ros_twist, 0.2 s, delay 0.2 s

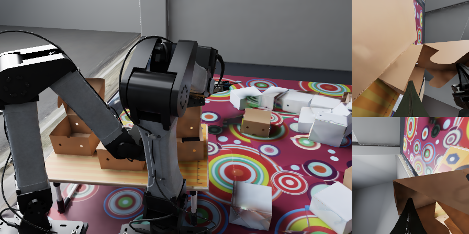R 415 -175 185, 85 26 -45, -43 -14 -89, 0. L 294 -126 80, 87 -23 -44, 40 -18 90, 0. Camera -430 -195 579, 86 5 -50, 6 -100 0

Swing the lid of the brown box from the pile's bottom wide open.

right_twist: {linear: {x: 0.057, y: 0.005, z: -0.024}, angular: {x: 0.01, y: 0.02, z: -0.02}}
right_gripper: {position: 0.000}
left_twist: {linear: {x: 0.000, y: -0.003, z: 0.002}, angular: {x: -0.01, y: -0.02, z: 0.00}}
left_gripper: {position: 0.000}
